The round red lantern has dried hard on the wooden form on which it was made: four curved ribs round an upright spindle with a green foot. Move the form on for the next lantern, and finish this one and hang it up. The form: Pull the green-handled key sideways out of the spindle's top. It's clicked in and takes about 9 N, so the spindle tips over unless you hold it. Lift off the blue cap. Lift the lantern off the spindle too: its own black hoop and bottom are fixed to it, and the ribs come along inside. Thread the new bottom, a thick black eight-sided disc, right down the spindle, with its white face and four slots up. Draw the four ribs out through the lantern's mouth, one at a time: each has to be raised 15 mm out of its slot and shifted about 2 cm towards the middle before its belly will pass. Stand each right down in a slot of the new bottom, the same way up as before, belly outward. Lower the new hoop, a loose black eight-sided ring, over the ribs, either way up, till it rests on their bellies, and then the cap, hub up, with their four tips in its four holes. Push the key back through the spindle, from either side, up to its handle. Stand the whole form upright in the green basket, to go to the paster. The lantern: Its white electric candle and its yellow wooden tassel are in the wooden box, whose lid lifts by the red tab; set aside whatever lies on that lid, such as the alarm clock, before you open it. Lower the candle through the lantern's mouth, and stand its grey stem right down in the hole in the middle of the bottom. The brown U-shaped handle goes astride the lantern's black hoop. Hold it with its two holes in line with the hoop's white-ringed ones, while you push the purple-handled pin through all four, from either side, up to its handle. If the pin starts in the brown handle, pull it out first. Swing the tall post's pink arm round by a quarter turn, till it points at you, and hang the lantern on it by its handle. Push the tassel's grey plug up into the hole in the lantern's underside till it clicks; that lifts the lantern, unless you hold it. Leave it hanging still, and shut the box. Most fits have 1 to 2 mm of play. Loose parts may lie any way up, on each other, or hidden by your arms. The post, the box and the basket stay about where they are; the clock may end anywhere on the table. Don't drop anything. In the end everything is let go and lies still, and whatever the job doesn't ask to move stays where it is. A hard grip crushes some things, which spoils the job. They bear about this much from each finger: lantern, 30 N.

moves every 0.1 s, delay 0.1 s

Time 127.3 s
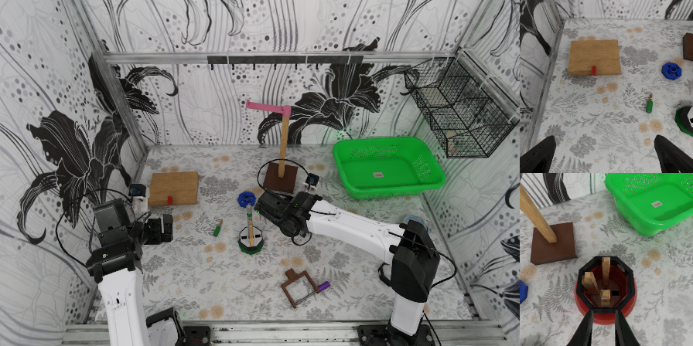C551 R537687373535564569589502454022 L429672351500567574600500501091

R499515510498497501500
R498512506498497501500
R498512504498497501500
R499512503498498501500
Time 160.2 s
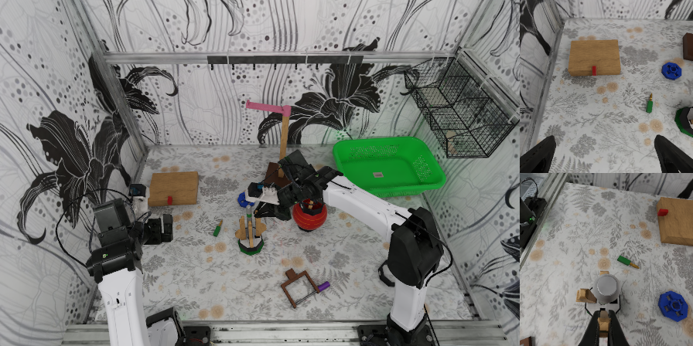C551 R498684361424565492488499599010 L429672351500567574600500501091

R500497498
R500497499
R500497499
R501497500
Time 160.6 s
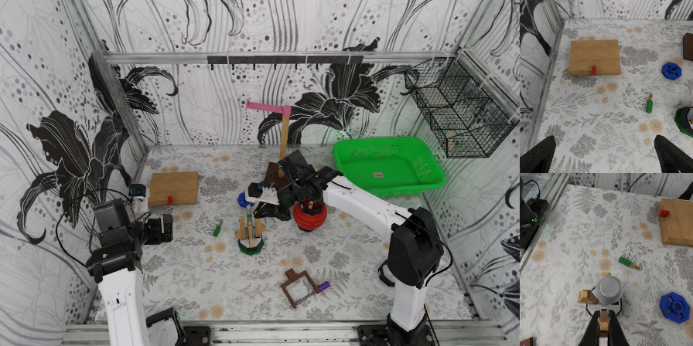C551 R497684361424564491487499599010 L429672351500567574600500501091

R501497500
R500497500
hold
hold
hold
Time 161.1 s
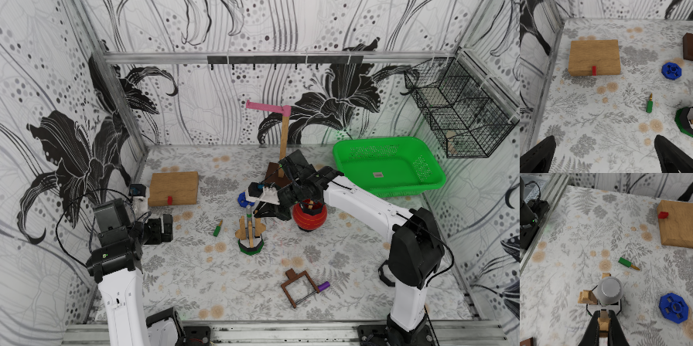C551 R497683361424564491487499599010 L429672351500567574600500501091

hold
R500502500
R499504500499499500491
R499507501
R498510501498499499491
R498511502
R498514502497500498491
R498517503497500497491
R498518503497500497491
R498518503497500497491
R498518503497500497491
R498518503497500497491
R498517503497500497491
